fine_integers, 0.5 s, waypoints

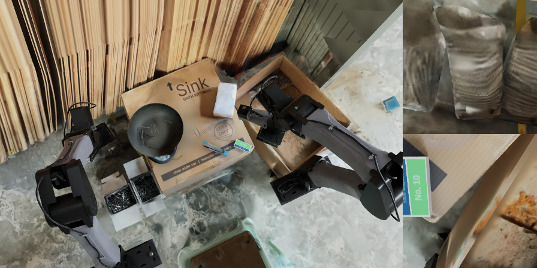R 186 -248 286, 13 9 -99, 67 -74 1, 60. L 427 254 142, 27 -1 -96, 17 -98 6, 59. Camera 34 40 1243, 23 -10 -97, -42 -91 0
18630,-24760,28612,-28829,-11121,-2341,5969,42655,25358,14163,30640,2797,4139,5922

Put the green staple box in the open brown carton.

16774,-19994,29448,-28636,-10759,-2872,5934,42657,25358,14165,30636,2797,4152,5872
